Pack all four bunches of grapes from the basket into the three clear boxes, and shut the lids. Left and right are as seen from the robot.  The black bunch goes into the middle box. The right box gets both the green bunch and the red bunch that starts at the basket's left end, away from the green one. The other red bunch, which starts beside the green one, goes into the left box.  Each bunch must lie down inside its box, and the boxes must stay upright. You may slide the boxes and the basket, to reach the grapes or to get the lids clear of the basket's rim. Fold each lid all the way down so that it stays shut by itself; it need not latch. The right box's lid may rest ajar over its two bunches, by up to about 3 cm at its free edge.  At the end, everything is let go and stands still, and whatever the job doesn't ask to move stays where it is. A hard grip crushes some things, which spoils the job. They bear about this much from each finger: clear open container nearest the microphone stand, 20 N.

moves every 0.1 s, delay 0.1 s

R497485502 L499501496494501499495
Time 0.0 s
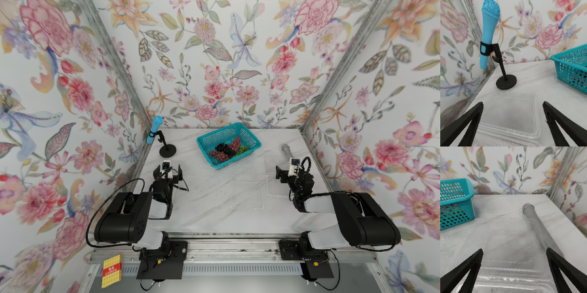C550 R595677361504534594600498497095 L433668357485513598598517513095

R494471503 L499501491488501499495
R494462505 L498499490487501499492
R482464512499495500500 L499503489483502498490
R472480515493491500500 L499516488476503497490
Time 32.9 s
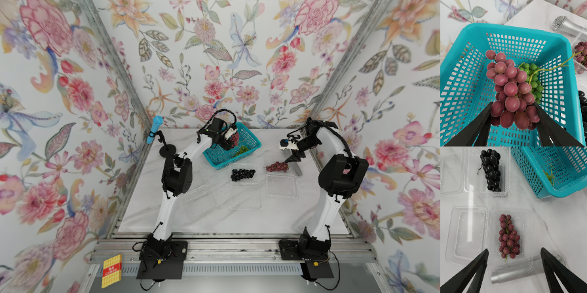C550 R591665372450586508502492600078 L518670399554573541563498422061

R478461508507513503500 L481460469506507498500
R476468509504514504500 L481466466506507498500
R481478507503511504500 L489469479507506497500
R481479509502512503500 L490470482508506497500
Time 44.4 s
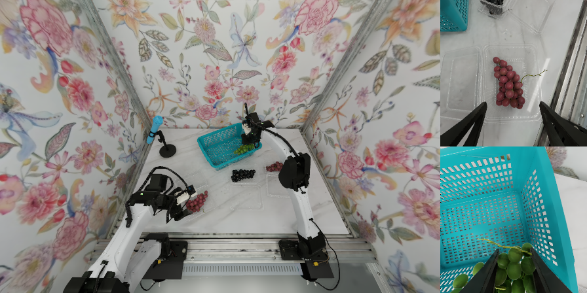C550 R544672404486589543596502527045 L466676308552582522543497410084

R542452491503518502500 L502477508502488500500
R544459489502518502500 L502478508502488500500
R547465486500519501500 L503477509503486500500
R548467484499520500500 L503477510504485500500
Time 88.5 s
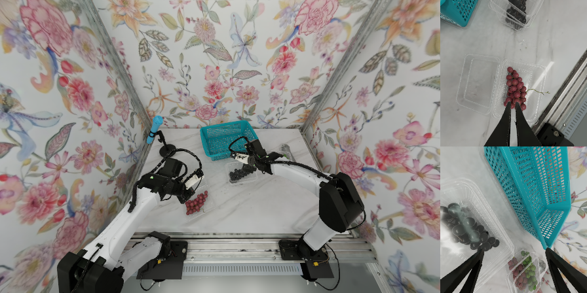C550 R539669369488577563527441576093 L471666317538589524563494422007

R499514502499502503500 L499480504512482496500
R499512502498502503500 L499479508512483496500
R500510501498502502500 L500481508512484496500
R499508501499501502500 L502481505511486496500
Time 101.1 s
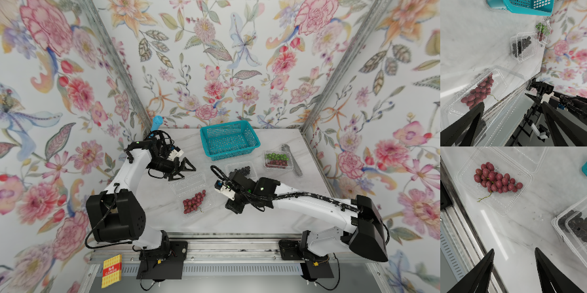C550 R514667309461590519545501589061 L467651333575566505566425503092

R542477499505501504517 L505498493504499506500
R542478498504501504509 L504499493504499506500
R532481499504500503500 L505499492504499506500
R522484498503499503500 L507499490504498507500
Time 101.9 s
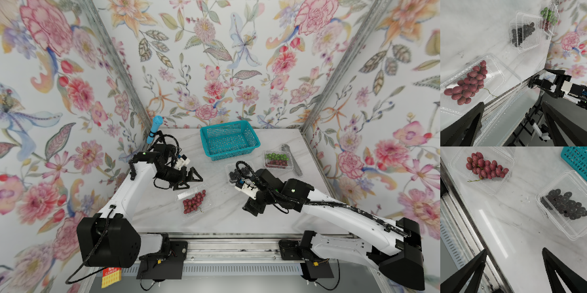C550 R533663308460589521549501587083 L476653321571571502571429503092

R509486500504499503500 L510521483505496509500
R508487500504499503500 L509522486505496508500
R508487501504499503506 L506522494506495507500
R508488500504499503506 L503520502507495506500
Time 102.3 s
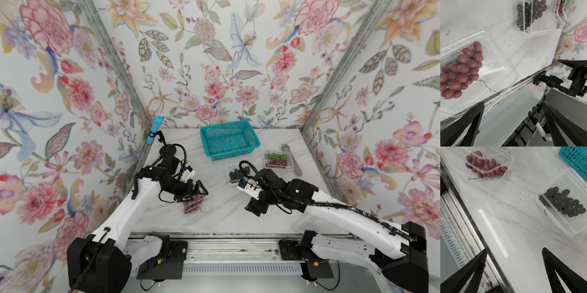C550 R535662308460589522549501587084 L481660310566575499575434503092

R508487500504499503500 L501520506507495506500
R506487500504499503500 L501513509508496505500
R505487500504499503500 L500510511509496504500
R505488500504499503500 L499508512509497503500
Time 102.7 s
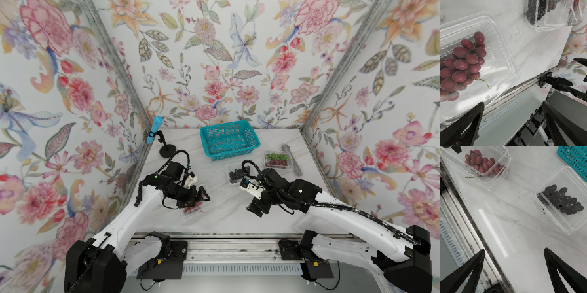C550 R537661308460589522550501587088 L482667307563577499577437505092

R505488500504499503500 L499508511508497503500
R505488500504499503500 L499508511508498503500
R504488500504499503500 L499507511508498503500
R504489500504499503500 L499506511508498502500
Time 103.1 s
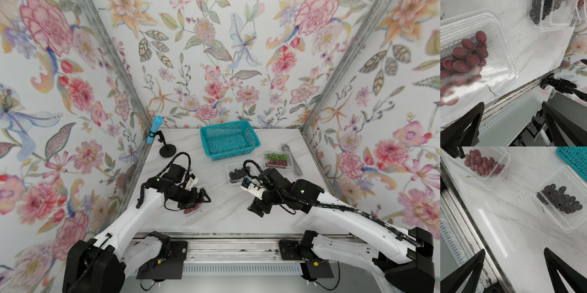C550 R538661308460589522550501587088 L482670306563578500578438505092

R504489501504499503500 L499506511508498502500
R504489501504499503500 L499503511508498502500
R503488501504499503500 L499502511507498502500
R502489500504499503500 L498502510507499502500
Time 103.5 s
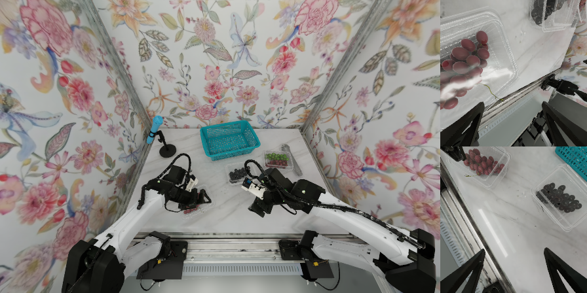C550 R539661308460589522550501586088 L483672306563578501578437505092

R501488500504499503500 L498502510506499502500
R501489500504499503500 L498502510506499502500
R501489501504499503500 L498502510506499503500
R500490501503499503500 L497502509506499503500
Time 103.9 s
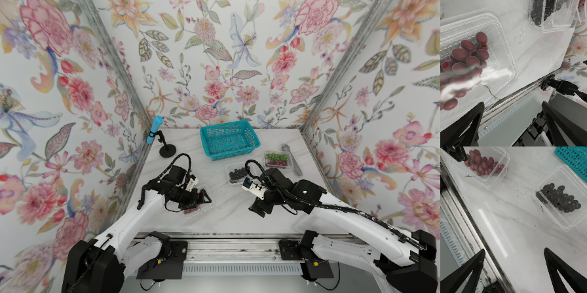C550 R539660308459588523550501587088 L483672307563578502578437505092

R500494501 L497502508505499503500
R499497501 L497502506503499502500
R499498501 L497502504502499502500
R499498501 L497502502
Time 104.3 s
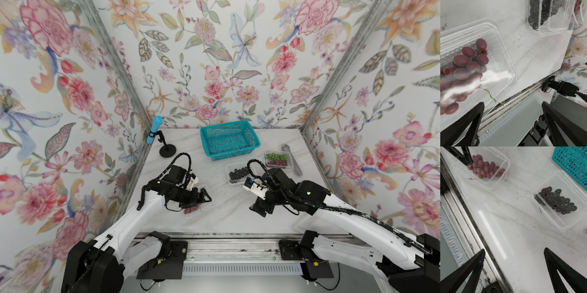C550 R539659308458587524549500587088 L483672309563578505578437502092

R499498501 L497502501
R499498501 L497501500
R499498501 L498501499
R499498501 L499501498
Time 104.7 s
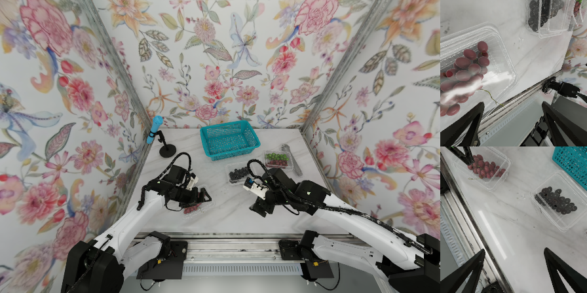C550 R539659308457587524549500587088 L483672309562578506578438502092

R499498501 L499501498
R499498501 L498501499
R499498501 L498501499
R499498501 L499501498
L499501498
L499501498
L499501498
L499501498
L492481501499498501500
L485462504499495501500
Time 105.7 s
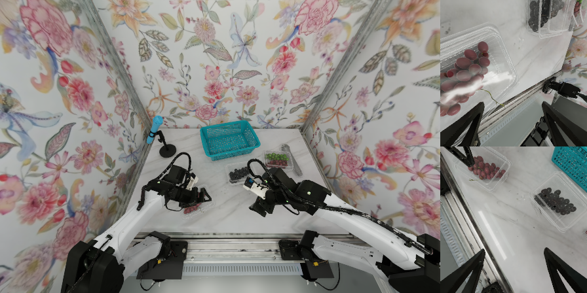C550 R539658308457587524549500587088 L483672309562578506579438502092

L479452515500488500500
L482448522501484496500
L483454524500481495500
L484458525498479494500
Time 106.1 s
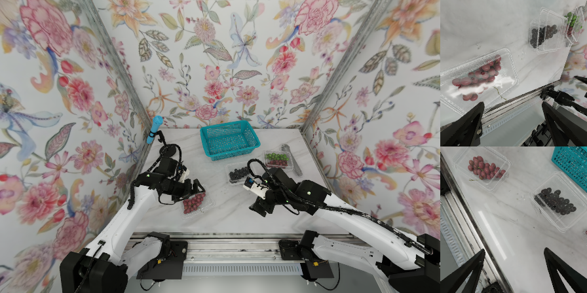C550 R539658308457587524549500587088 L474662316555582516581443512092

L485458528498478493500
L485459531498477493500
L492469521498484493500
L500479510499491493500
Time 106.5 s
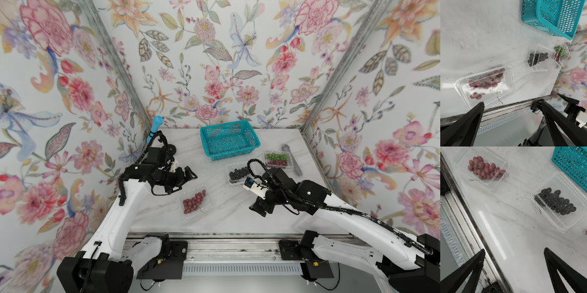C550 R539658308457587524549500587088 L466652325550582529576443530092

L506487502499496493500
L507488500499498493500
L508488500500499493500
L508488500501500493500
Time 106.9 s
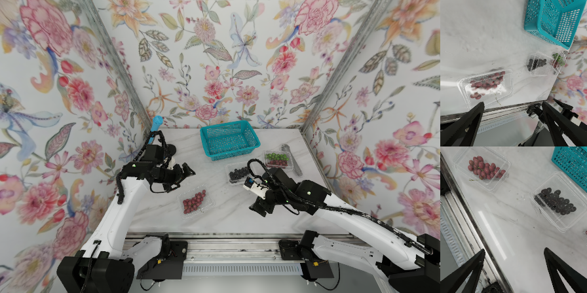C550 R539658308457587524549500587088 L465651327548582531574443536092

L508487501501501493500
L507488501502501494500
L505491501502501496500
L504496500
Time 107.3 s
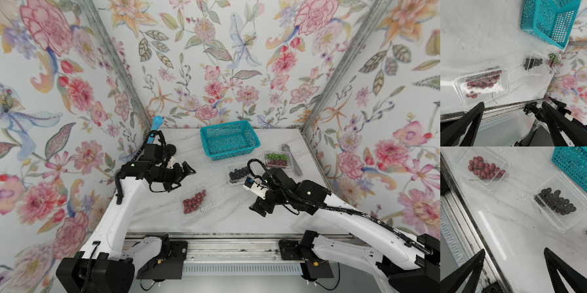C550 R539658308457587524549500587088 L466648327551580531572440536092

L502498500
hold
hold
hold
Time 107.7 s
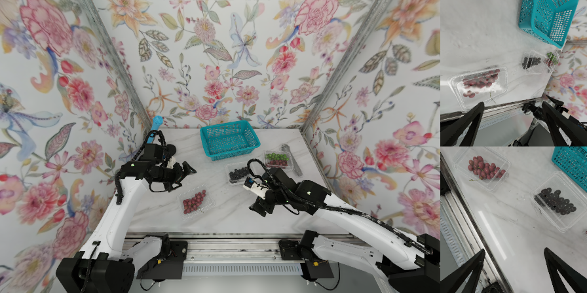C550 R539658308457587524549500587088 L467648327553579531571439536092

hold
hold
hold
hold
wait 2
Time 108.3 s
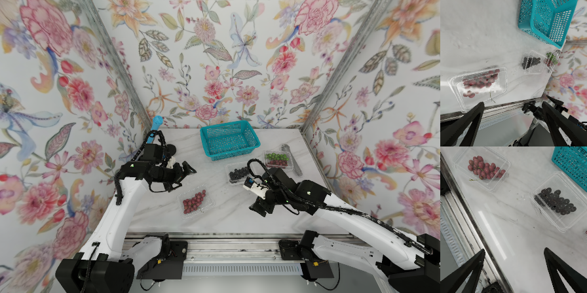C550 R539658308457587524549500587088 L467647327553579531571439535092

hold
hold
hold
hold
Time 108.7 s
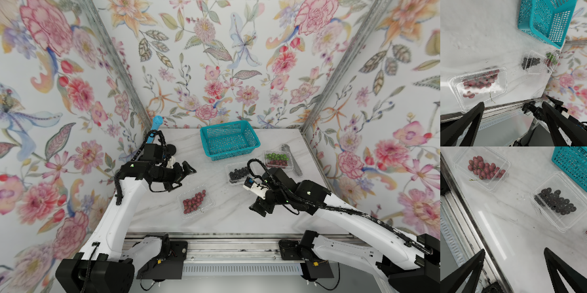C550 R539658308457587524549500587088 L467647327553579532571439535092

done
